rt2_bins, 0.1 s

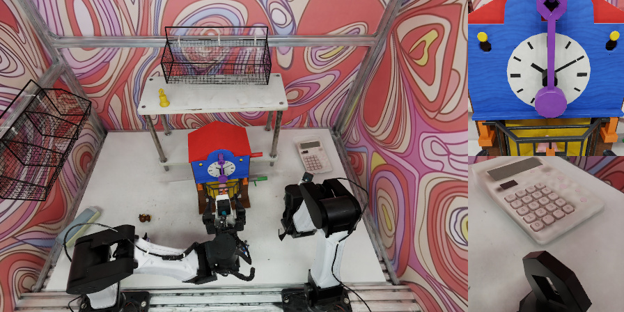R 390 -341 36, 82 -46 -35, -49 -87 -1, 28. L 235 -28 224, 100 9 0, 9 -100 1, 66. Camera -123 -58 873, 63 -1 -78, -2 -100 -1

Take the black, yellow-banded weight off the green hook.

0 128 128 128 128 129 128 255 128 128 128 128 128 128 60
